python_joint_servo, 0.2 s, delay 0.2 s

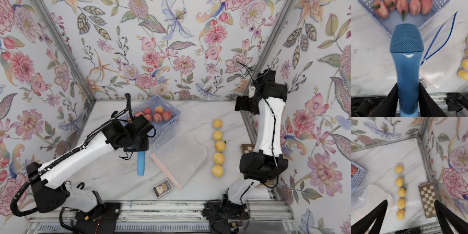R joints -15 101 123 -85 -1 -2, 372 -403 317, 46 -10 -88, -23 -97 0, 92. L joints -50 83 86 -74 -14 -51, 230 98 227, 39 -7 -92, 5 -99 10, 36. Camera -139 -56 880, 64 -1 -77, 0 -100 0
right.servo_j([-0.258, 1.755, 2.152, -1.476, -0.012, -0.033])
right.gripper.move(0.092)
left.servo_j([-0.867, 1.454, 1.496, -1.290, -0.247, -0.890])
left.gripper.move(0.036)

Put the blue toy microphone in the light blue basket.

left.servo_j([-0.564, 1.781, 1.799, -1.118, 0.076, -0.070])
left.gripper.move(0.025)
